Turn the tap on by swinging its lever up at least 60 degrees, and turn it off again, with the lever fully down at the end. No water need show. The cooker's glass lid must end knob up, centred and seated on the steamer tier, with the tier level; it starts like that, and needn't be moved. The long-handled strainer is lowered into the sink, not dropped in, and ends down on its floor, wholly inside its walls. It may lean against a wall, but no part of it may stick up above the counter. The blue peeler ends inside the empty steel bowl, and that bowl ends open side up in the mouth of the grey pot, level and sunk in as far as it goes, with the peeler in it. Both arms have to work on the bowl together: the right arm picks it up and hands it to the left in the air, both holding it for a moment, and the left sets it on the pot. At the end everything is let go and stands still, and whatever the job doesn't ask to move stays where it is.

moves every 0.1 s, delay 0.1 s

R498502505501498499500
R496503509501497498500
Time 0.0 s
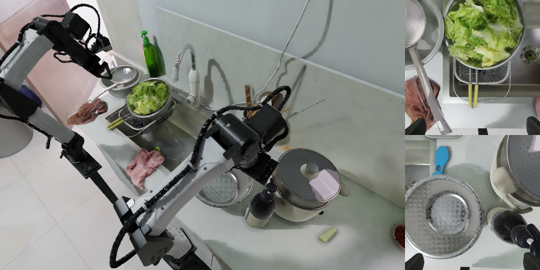C550 R537630333525590535577503437094 L400632443526589536578502438094

R491507521503493494500
R487508530505490491500
R485508536508489488493
R488504538510490486493
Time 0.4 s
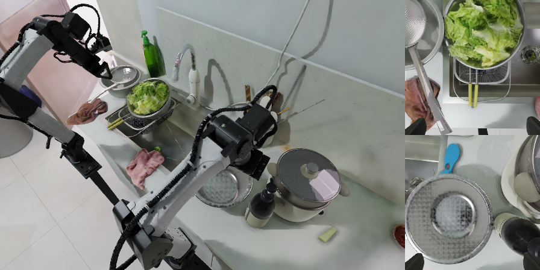C550 R531636341522589539585502447092 L400632443526589536578502438094

R493500536510492486500
R494499538511492486500
R494500540511491485500
R494500537510492486500
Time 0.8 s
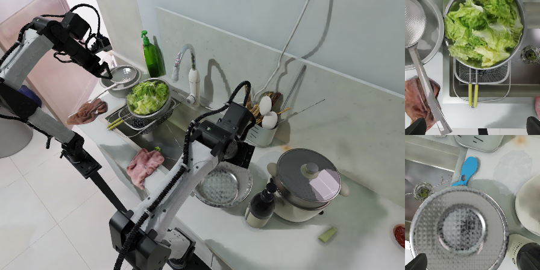C550 R525641352525584548591496459088 L400632443526589536578502438094

R493499538511491486493
R494497540512491485493
R493497538512491486500
R493497540512490485500
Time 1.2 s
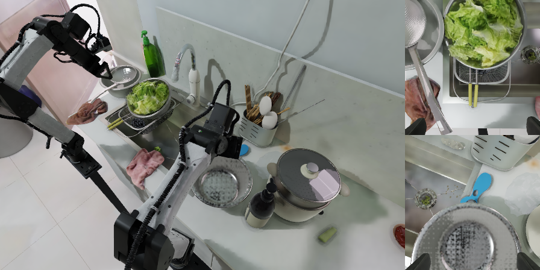C550 R520645363526579556595490470082 L400632443526589536578502438094

R493497542513489484500
R493497541511489485500
R492499543511488485492
R492501546511488485492
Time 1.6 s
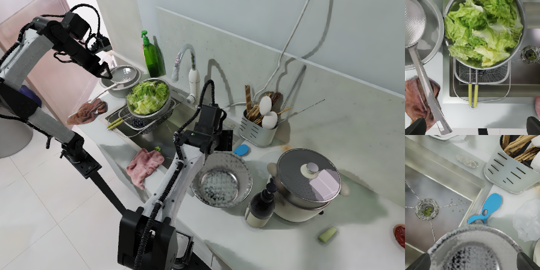C550 R515648374526571565597482481078 L400632443526589536578502438094

R492503543510488486500
R490503544510488485500
R490501545511488485500
R489500543511488486500
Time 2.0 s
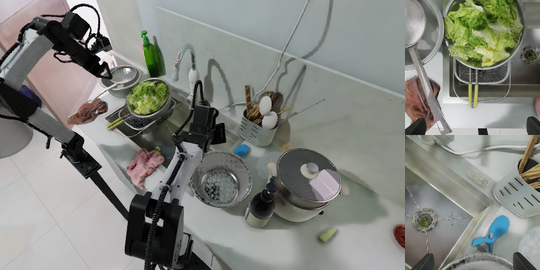C550 R510653385524565572596473492075 L400632443526589536578502438094

R489501544511488486493
R489500545512487485493
R488500543511487486500
R486500543512487486495
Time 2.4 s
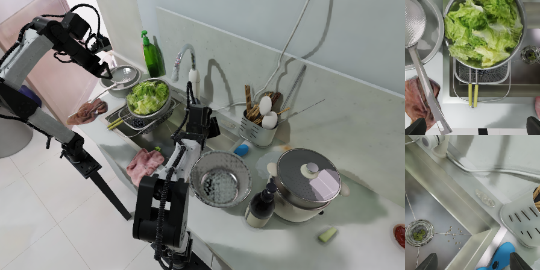C550 R505658398520557580593462504067 L400632443526589536578502438094

R484500544512486486495
R483499542512486487500
R482501543511485487500
R481499545512484487500
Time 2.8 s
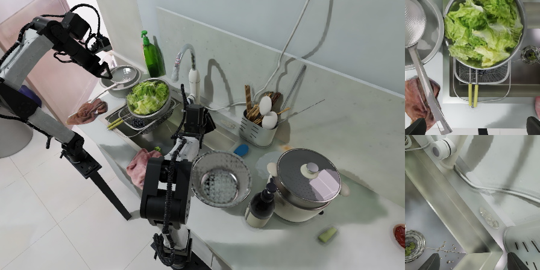C550 R501663407517552584588453511064 L400632443526589536578502438094

R481494544513485488500
R479489548514484488493
R478484551516483487493
R479482550516484488500
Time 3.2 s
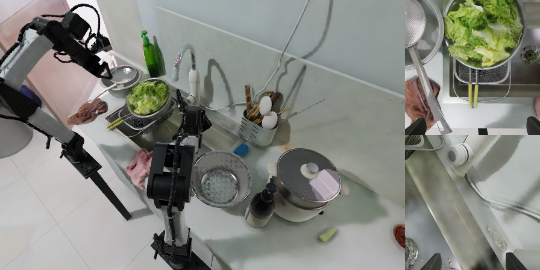C550 R496669417510547588581445521058 L400632443526589536578502438094

R477487548515483488500
R476490548515483488500
R477490546514483488500
R476492545514483488492
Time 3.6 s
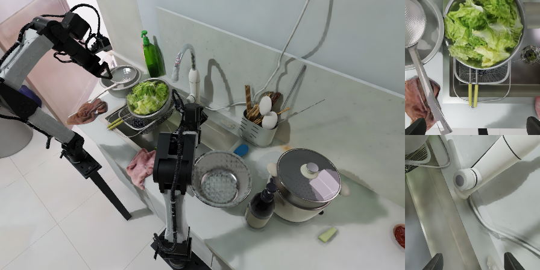C550 R491673431501539592570434528056 L400632443526589536578502438094

R476491543513483488492
R477491542513484489500
R481489531511487491500
R483490525510489493500
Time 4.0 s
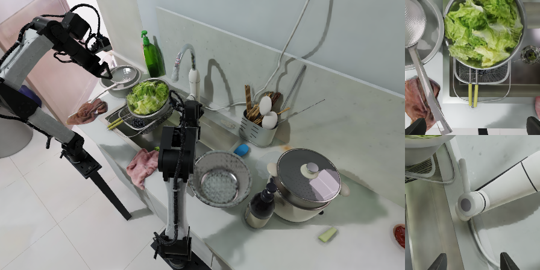C550 R487675440493534594562428531051 L400632443526589536578502438094

R484491523509490493500
R484491524509490494500
R484493522508491494500
R485494518507492495500
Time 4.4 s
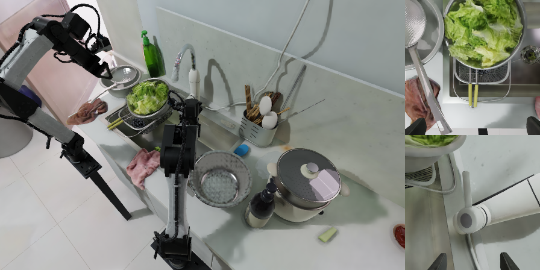C550 R484676444489531594556424532051 L400632443526589536578502438094

R487493516507493496500
R488493515507493497500
R488493515507493497500
R488493515507494497500
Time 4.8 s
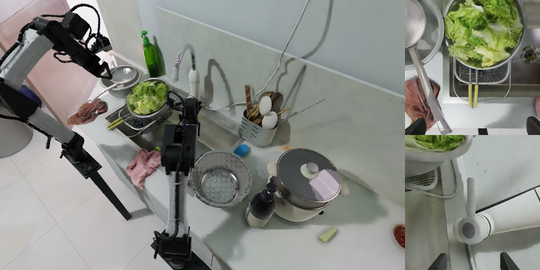C550 R483677447486530594552421533051 L400632443526589536578502438094

R489493514506494497500
R490492511506495497500
R491491509505496498500
R492492507505496498500
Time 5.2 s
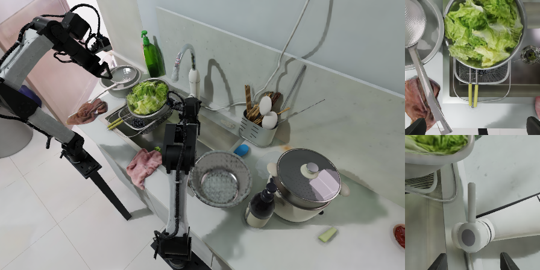C550 R482677448484529594550420533051 L400632443526589536578502438094

R492492507505497499500
R492492507505497499500
R493493506504497499500
R495495504503498499500
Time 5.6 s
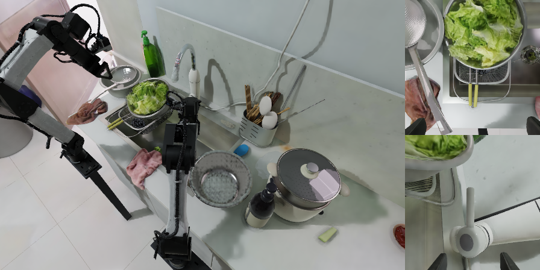C550 R480676450482527595549419532051 L400632443526589536578502438094

R498497502
hold
hold
hold
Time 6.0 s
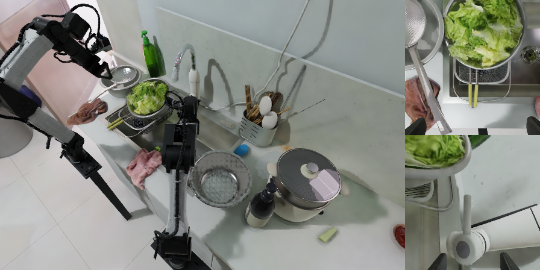C550 R480675450482525595548418531051 L400632443526589536578502438094

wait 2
R496502506
R491504512
R484507522
R480511527
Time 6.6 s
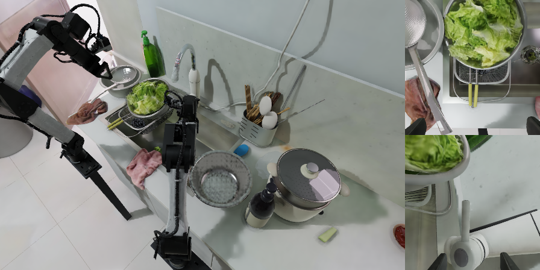C550 R477674454480522595547417529051 L400632443526589536578502438094

R484516530496502501500
R492520528494503501500
R502520520493505501500
R507520512492505501500
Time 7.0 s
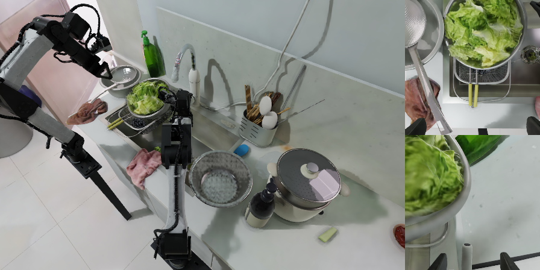C550 R470675464477519596546416528051 L400632443526589536578502438094

R508517504492505501500
R507514500493504501500
R507513499494504501500
R507511499494504501500
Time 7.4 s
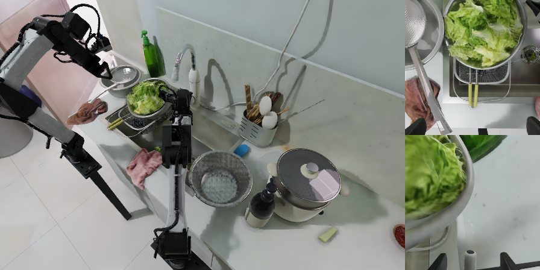C550 R470676466478521595546416529051 L400632443526589536578502438094

R507511499495504501495
R507511499495504501495
R506509499496504501492
R505507499497503502492
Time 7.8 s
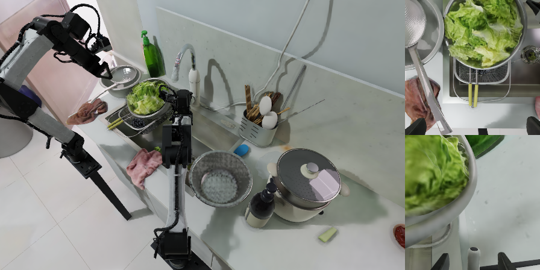C550 R471678465480524595547417531044 L400632443526589536578502438094

R503504499498502502492
R502502499499501501492
R501502500499500501492
R500501500500500500492
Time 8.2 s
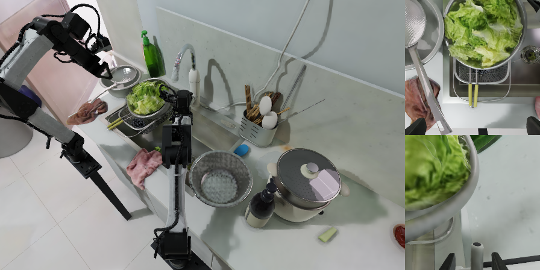C550 R472679465481525595548418531032 L400632443526589536578502438094

R500500500500500500492
R500500500500500500492
R500500500500500500492
R500500500500500500492
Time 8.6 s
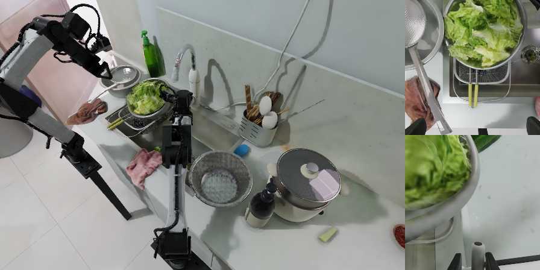C550 R472679465481525595549418531020 L400632443526589536578502438094

R500499500500500500492
R500500500500499500493
R499501499500499500494
R499503499499499500495
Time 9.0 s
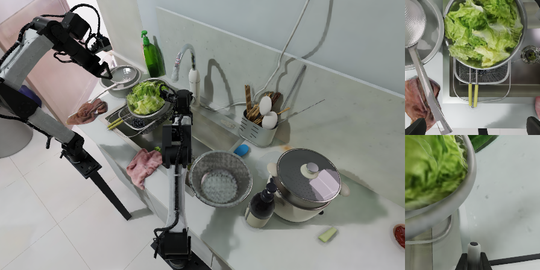C550 R472678466482525595549418530011 L400632443526589536578502438094

R498503499
R499503499
R499503499499499499506
R500499499499501504500
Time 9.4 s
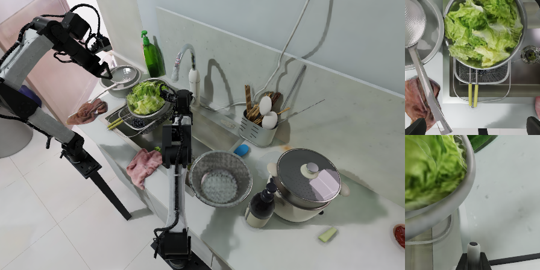C550 R472678466482525595550419530011 L400632443526589536578502438094

R501496498499503509500
R504492497499506516500
R506489496500509523500
R507487495500510527500
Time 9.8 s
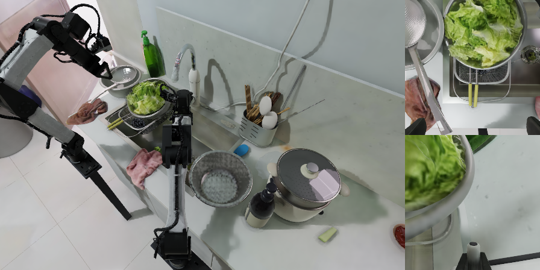C550 R472678466482523596554421529011 L400632443526589536578502438094

R508487495499510527500
R508488494498511526500
R509488494498511525500
R510489494498511525500
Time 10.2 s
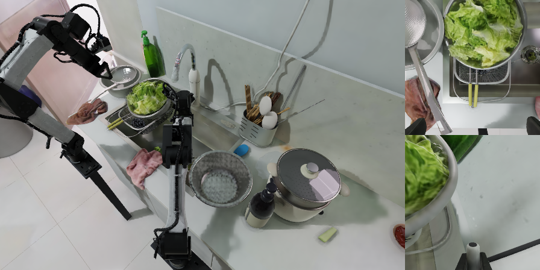C550 R474675465483519597568432525012 L400632443526589536578502438094

R510489493498511524500
R510490493498512524500
R511490493497512525500
R511491492497512525500
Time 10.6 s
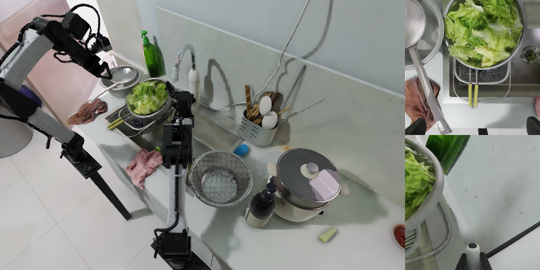C550 R476673464485515598580444521012 L400632443526589536578502438094

R511491492497512525500
R512492492498511525500
R512492492498511525500
R512493491498511525500
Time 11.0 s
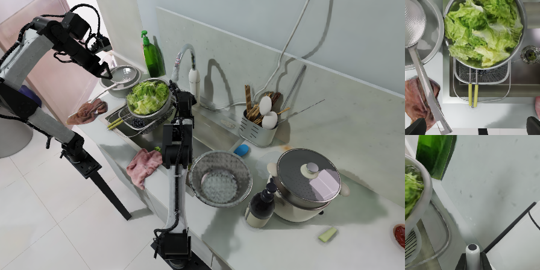C550 R478671463488512599589457516012 L400632443526589536578502438094

R512494491498511526500
R512495491498510526500
R512495491498510526500
R512496491498510526500
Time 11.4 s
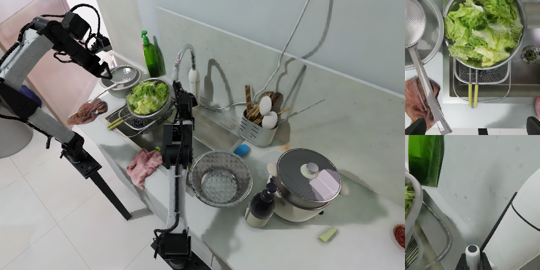C550 R480670462491509599595470511012 L400632443526589536578502438094

R512497491498509526500
R512497491498509526500
R511498491498508526500
R511499492498508526500
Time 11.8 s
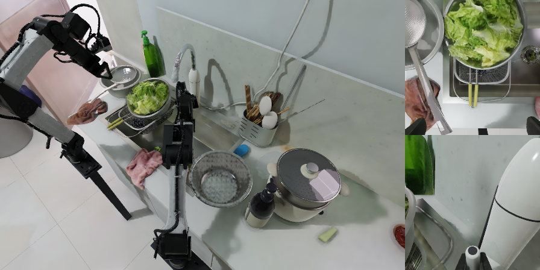C550 R483670461495506600599485506012 L400632443526589536578502438094

R510499492497507526500
R510500492497506526500
R510500492497506526500
R511501491497505527500
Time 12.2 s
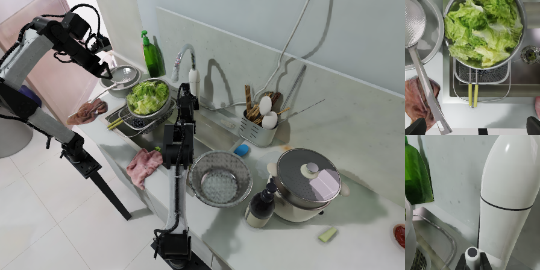C550 R485670460497504600600500503012 L400632443526589536578502438094

R511502491496504528500
R508501492496503524500
R504501494496502518500
R502500495496502514500
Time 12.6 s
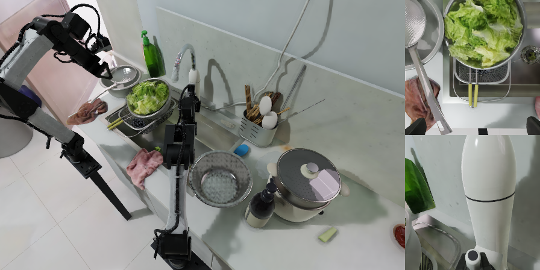C550 R488670459499503600599515501012 L400632443526589536578502438094

R502500496496502511500
R502500496496502510500
R502500496496502510500
R502500496496502510500
